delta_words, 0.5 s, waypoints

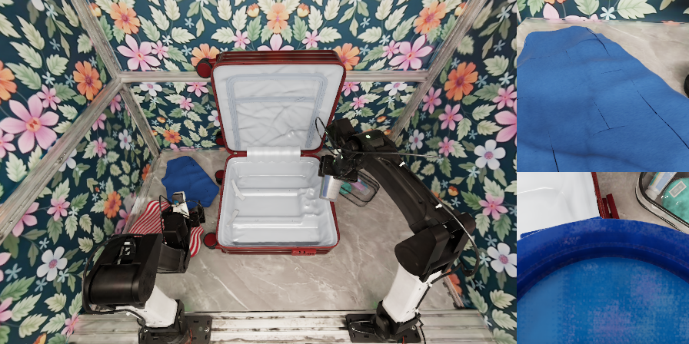R 254 583 463, 6 93 37, 98 3 -21, 69. L -275 717 426, -17 27 95, 99 4 16, 94. Camera 805, 0 77 63, 100 0 0

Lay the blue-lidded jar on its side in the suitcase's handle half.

R left 78 down 56 near 2 tipnear 15 ccw 7 tipleft 1 close 19 L right 0
